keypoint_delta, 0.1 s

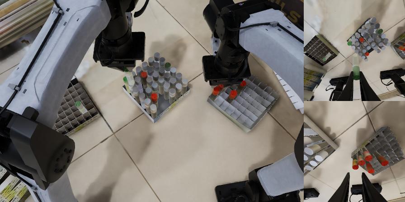R 145 589 298, 1 100 -1, 100 -1 3, 29. L -86 499 302, 2 100 2, 100 -2 -3, 15. Camera 705, -5 92 39, 100 5 0

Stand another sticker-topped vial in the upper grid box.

R466489496489498513499501508 L465492492497499516507499515
